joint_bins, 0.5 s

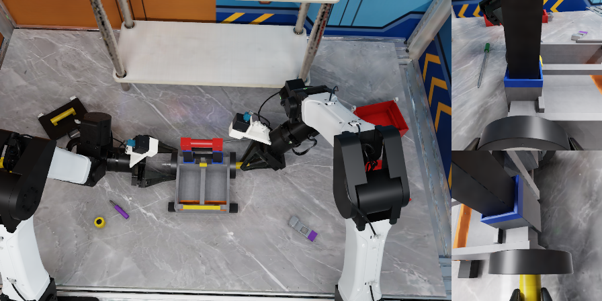R joints 13 124 87 -61 -48 -73, 333 -97 43, -27 70 -66, 93 1 -36, 16. L joints -11 119 46 30 72 45, 329 75 39, 3 -98 -21, -100 -2 -7, 64. Camera -43 -40 890, 43 -1 -90, 2 -100 2

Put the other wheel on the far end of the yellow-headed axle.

128 128 128 128 129 128 4 131 126 128 120 129 134 200
